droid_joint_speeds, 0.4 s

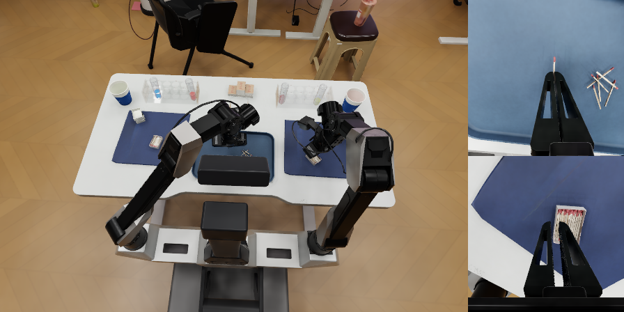R joints 4 104 -68 46 6 -36, 296 -291 64, 17 15 -97, 64 -77 -1, 8. L joints -49 143 -136 75 13 -53, 324 6 54, 32 5 -95, 8 -100 -2, 1. Camera -177 -21 909, 47 1 -88, 2 -100 1

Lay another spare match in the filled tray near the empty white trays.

[0.48, 0.12, -0.16, 0.00, -0.04, 0.26, 0.84, 0.26, -0.64, 1.25, -0.72, -0.09, 0.46, 1.00]
